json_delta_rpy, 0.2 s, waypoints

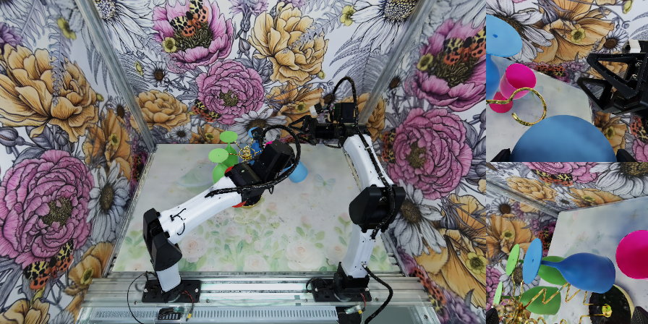R 504 -164 331, 46 81 -37, 27 -53 -80, 92. L 355 -71 369, 88 -33 -35, -7 -80 59, 73. Camera -128 50 878, 65 0 -76, 0 -100 0

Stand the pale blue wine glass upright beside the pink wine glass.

{"right": {"position": {"x": -37.4, "y": -10.0, "z": 41.7}, "rotation": {"roll": 6.6, "pitch": 1.1, "yaw": -0.4}, "grip": 1.00}, "left": {"position": {"x": -6.3, "y": 13.1, "z": 18.2}, "rotation": {"roll": -10.6, "pitch": 0.1, "yaw": 0.5}, "grip": 0.35}}
